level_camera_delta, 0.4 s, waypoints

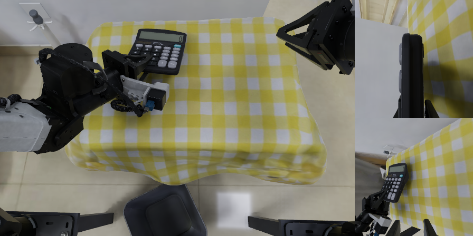R 174 341 255, -54 65 53, 73 68 -9, 26. L -74 469 289, 64 38 67, -7 89 -45, 20. Camera 544, -2 94 33, 100 2 0

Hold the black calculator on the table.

R495493501505498505501 L500500500500500500480
